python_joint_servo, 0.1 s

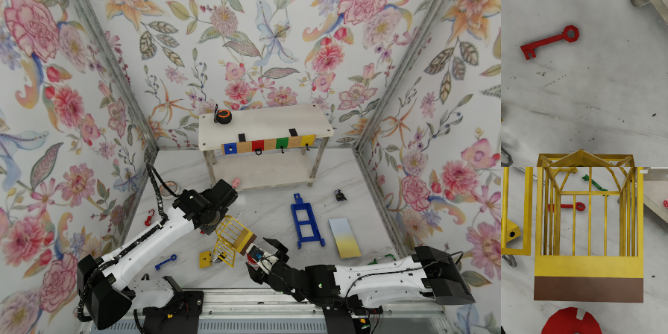R joints 87 68 34 -2 40 6, 121 15 158, 66 60 -45, 74 -61 28, 91. L joints -42 76 70 -69 -17 -93, 232 165 185, 39 5 -92, 75 -60 29, 16. Camera -110 31 878, 64 1 -77, 0 -100 -1
right.servo_j([1.524, 1.186, 0.599, -0.029, 0.693, 0.102])
right.gripper.move(0.091)
left.servo_j([-0.727, 1.322, 1.221, -1.196, -0.295, -1.626])
left.gripper.move(0.016)

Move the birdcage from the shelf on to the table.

right.servo_j([1.512, 1.201, 0.601, -0.012, 0.680, 0.095])
right.gripper.move(0.093)
left.servo_j([-0.728, 1.325, 1.220, -1.196, -0.290, -1.624])
left.gripper.move(0.000)
